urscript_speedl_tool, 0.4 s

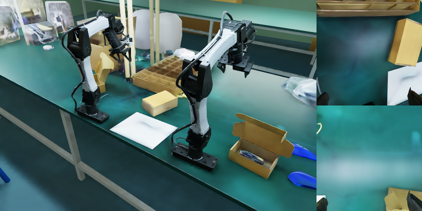R 340 463 972, 26 88 40, 85 -1 -53, 92. L -198 542 1311, 40 92 -1, 72 -32 -61, 92. Camera 785, 0 55 84, 100 0 0

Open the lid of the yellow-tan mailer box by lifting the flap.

speedl(in_tool([0.000, 0.000, 0.000, 0.00, 0.00, 0.00]), a=5) # right
rq_move(0) # right
speedl(in_tool([-0.013, 0.039, 0.093, -0.39, -0.24, 0.02]), a=5) # left
rq_move(0) # left
